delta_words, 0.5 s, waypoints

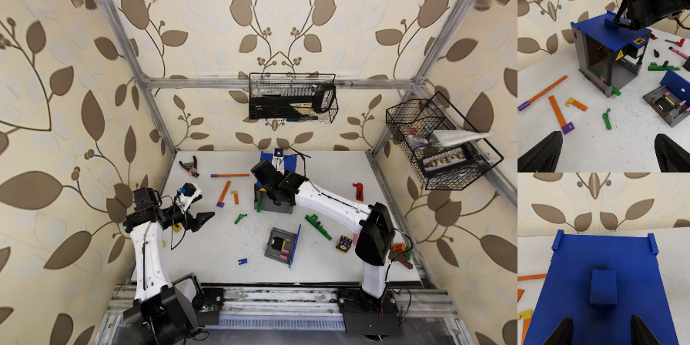R 66 656 530, 9 53 84, 99 1 -12, 47. L -192 645 376, 71 43 56, 63 -1 -78, 85. Camera 889, -1 78 63, 100 1 0

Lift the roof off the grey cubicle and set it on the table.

R up 3 away 8 tipaway 2 cw 1 open 1 L right 0 open 1
